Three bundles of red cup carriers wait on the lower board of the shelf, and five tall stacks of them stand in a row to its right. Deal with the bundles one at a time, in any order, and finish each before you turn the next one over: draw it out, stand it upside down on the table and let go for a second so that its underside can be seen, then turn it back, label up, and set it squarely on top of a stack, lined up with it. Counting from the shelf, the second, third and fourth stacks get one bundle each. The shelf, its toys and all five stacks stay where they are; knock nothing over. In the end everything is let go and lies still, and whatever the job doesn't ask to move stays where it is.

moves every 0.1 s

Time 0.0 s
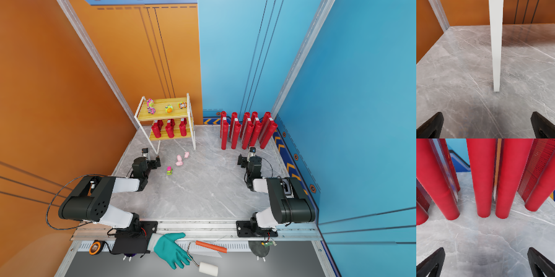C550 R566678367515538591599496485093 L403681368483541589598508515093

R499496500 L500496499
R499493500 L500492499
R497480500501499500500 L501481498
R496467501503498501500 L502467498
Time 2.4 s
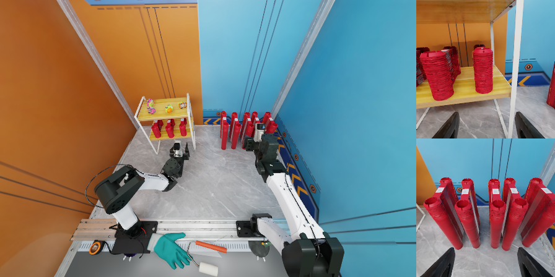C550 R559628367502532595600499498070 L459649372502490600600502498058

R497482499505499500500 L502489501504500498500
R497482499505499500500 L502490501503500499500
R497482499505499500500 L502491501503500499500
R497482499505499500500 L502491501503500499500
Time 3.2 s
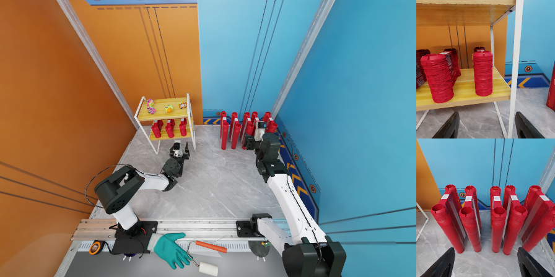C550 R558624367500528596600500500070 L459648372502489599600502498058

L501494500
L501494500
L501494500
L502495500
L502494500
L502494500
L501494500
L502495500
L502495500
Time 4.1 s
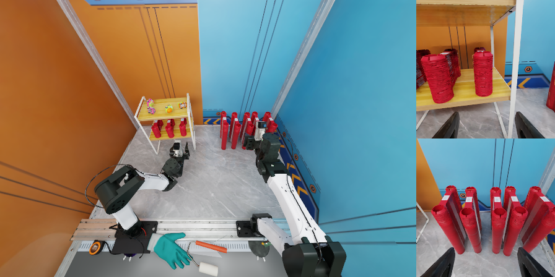C550 R558623367500528596600500500070 L459647372502489599600501498058

L501494500
R501502500 L502495500
R501502500 L502495500
R500502500 L500496500
R500502500 L498497501502502499500
R501502500 L496500509502505499500
R501502500 L494503518501507499500
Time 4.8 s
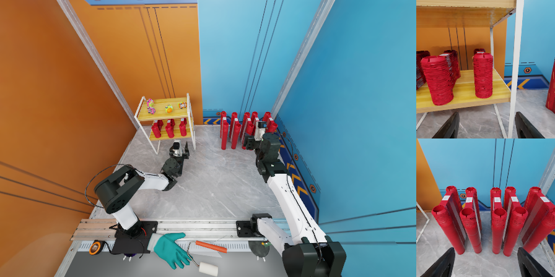C550 R558623367500527596600500500070 L458647374503488599600501497058

R499503500499501501508 L496506538501509500500
R496504501499500502508 L502506554501510499500
R490506501500500506505 L511502565501510499500
R485509502501499510500 L516502566500509499500
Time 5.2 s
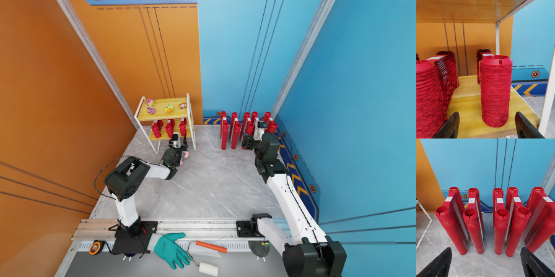C550 R555622367498526596600503502078 L456648392505486599600501495058

R478515502501499515500 L517503551499508500500
R475521502500499519500 L515506537498507500500
R467525500499498524500 L511508518497506501500
R463525500499498528500 L507514510495505501500
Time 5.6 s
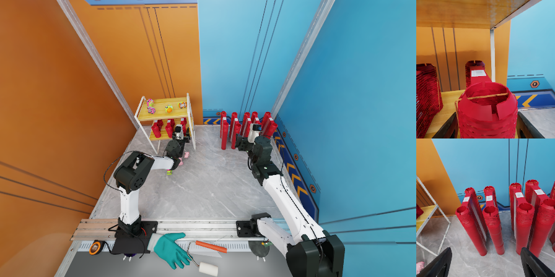C550 R545627367488524596598521507078 L459645402509482598600499491058

R458527496499497533500 L504518505494504502460
R455527493498497537500 L503518505494503502460
R455525488497497539500 L503517504494503501461
R455522485496497541500 L503516504494503501466
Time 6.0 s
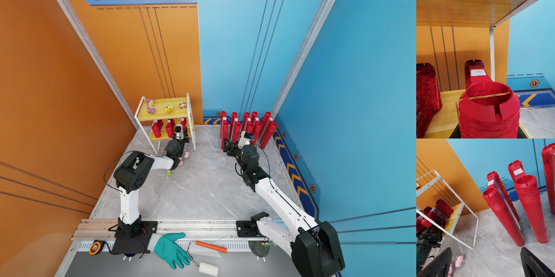C550 R528635363472520594584552514078 L459645403509483598600500490035

R458520480495496542500 L503515504495503501466
R460520477493496542500 L504514504495503501466
R464520473491495541500 L504506503497503502490
R465518471490494541500 L504499501500503502490
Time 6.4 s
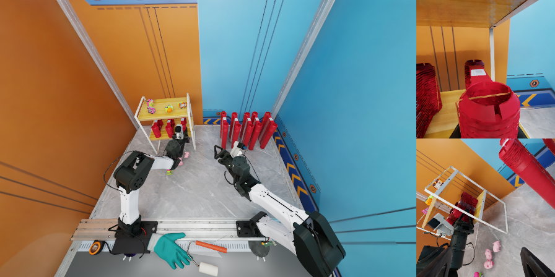C550 R513642354457513589556581515078 L459645403509483598600500490035

R471516470488494539500 L505492490500503502490
R475515470488494537500 L506486479500503502490
R481512472488495533500 L506484459
R485511474488496529500 L507481443
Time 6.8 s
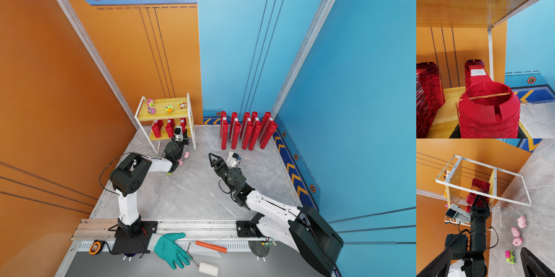C550 R503647344445507583524597508078 L460645396511485598599502489035

R491509480490497523500 L508482432
R495508484491498519500 L507483429503500499490
R499509489493500513500 L503483431504498497490
R500509492494500509500 L500483433504498496490
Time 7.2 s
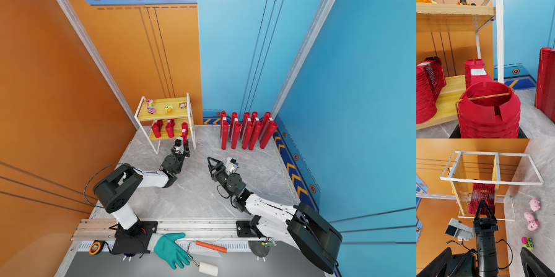C550 R499647338440501580504600502078 L465645373515487598599504485036

R502509496496501505500 L499484443502500490490
R504511499497502501500 L499485452500502484490
R504512500497502499500 L501487468495506472490
R503513500497502498500 L503491478491510464490
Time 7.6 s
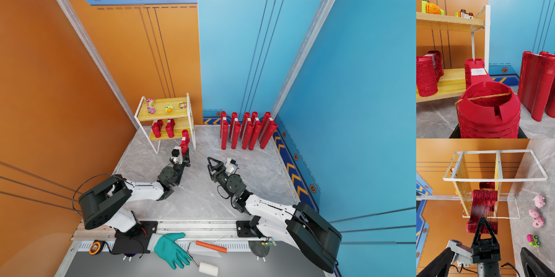C550 R499646338439499580499600501078 L467643359518488598598490480035

R503513500497502497500 L507496484486516454490
R503513500497502497500 L513503485482521448490
R503513500498502497500 L520506483479526443490
R503513500498502497500 L524506482478529441490
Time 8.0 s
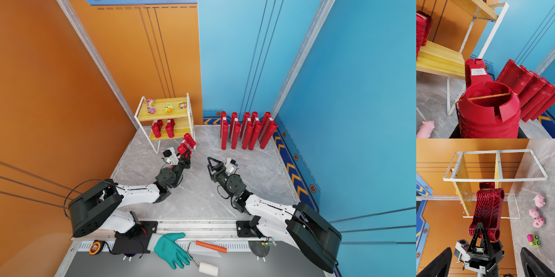C550 R499646338440499580499600500078 L469645355529493595577443472035

R503513500498502497500 L524503481478529439490
R503513500498502497500 L524500481479530438490
R504513500497502497500 L522496482481527441490
R503512500498502497500 L520494484483525445490
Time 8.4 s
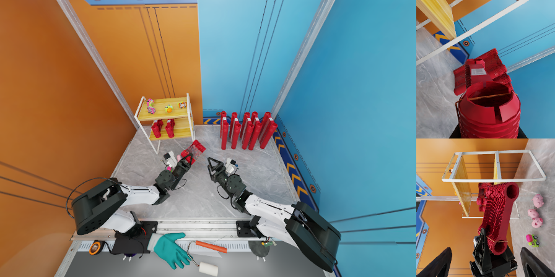C550 R499647338440499580499600500078 L476650351548495588530407478035

R503510500498501497500 L516489486487520454490
R503510499498501497500 L511483488491517461490
R503510499498501497500 L506480490496512471490
R503510499498501497500 L503480492499508480490
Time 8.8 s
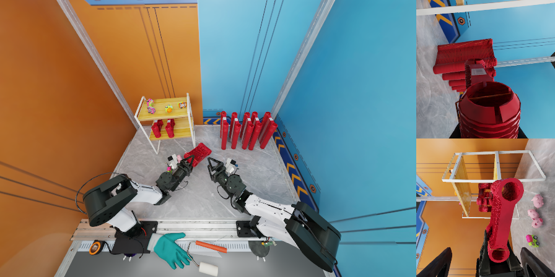C550 R499647338440499580499600500078 L480651349556490582498401490035

R503510499498501497500 L501483494502505487490
R502510499498501497500 L500485495503504491490
R502510499498501497500 L499487496503503493490
R502508500498501497500 L499488496503503495490
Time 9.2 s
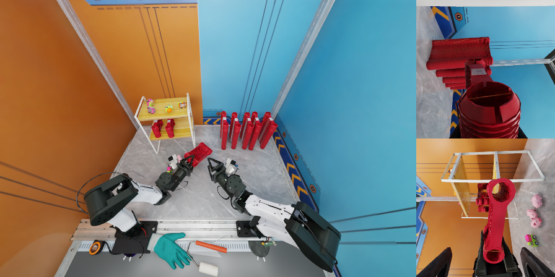C550 R499648337440500580500600500078 L480650348557488581492401491035

R502507500 L499489496503502495490
R502508500 L499488496503502495490
R502507500 L499489496503502495490
R502506500 L499489496504502496490
